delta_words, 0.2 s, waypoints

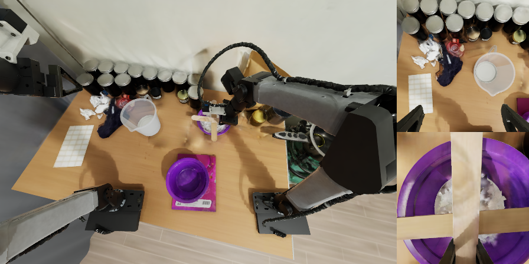R 100 510 266, -26 96 3, 13 0 99, 24. L -349 247 227, 0 86 51, 100 3 -4, 93. Camera 572, 0 92 38, 100 0 0

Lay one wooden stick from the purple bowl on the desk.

R right 2 up 4 away 6 tipaway 1 cw 1 close 6
